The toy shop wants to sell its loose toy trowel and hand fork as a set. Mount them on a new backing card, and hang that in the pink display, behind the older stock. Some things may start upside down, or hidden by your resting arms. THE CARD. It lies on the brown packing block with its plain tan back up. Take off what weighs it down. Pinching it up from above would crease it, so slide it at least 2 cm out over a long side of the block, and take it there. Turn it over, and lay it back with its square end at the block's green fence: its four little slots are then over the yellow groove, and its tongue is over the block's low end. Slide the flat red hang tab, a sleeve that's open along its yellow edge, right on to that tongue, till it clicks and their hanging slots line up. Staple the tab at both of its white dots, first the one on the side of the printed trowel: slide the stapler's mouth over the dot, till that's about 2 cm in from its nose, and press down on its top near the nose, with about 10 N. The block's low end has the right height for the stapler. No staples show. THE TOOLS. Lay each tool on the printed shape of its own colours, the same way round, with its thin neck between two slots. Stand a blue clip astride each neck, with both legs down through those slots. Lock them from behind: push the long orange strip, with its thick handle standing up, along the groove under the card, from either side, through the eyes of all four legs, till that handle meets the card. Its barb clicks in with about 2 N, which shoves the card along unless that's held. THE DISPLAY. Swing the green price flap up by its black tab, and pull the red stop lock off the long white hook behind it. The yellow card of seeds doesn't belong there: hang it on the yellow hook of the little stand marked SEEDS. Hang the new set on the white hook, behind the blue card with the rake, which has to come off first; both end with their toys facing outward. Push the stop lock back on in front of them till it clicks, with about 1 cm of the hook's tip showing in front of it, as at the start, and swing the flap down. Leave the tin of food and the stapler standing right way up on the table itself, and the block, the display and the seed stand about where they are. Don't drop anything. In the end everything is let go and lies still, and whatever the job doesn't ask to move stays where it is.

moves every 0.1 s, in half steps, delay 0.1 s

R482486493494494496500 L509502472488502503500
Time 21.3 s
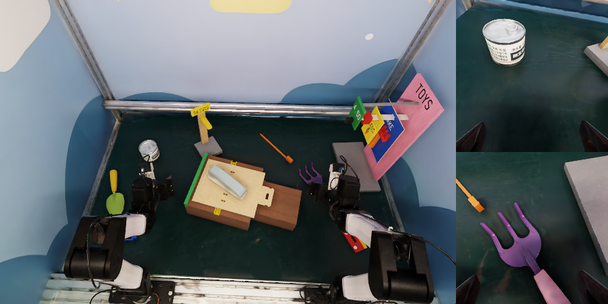C556 R587729368497564576599512494098 L430729375497552585599489509099

R463472484488488493500 L519506443478502505500
R434448471477478489500 L536470420474506507500
R414424464473470487500 L545440409474508509500
R400406465475464485500 L553414405481508511481
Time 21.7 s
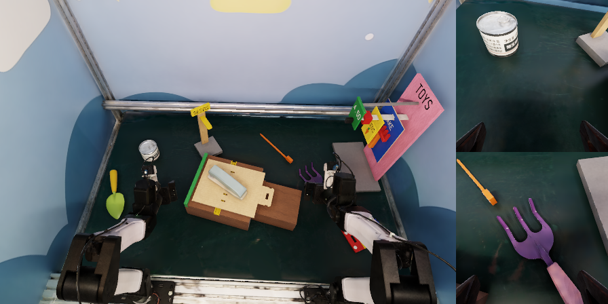C556 R580724366493569572600509500098 L435725368500557582600492506099

R392402462477462485500 L557400405487506513481
R382418462475458483476 L563404403493506510490
R378430462473456481476 L563414399497502510500
R370440467473452481488 L575444396498504504500
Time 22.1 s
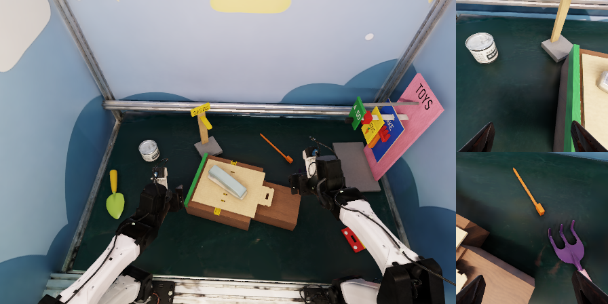C556 R559705365481572566597505523082 L450706354508556583600495494081

R364450471475450479500 L585462395500504498500
R354466470477446481500 L589498399498512502500
R344472470479444483500 L589518405496520508500
R340490474479444485500 L560524431497512510500
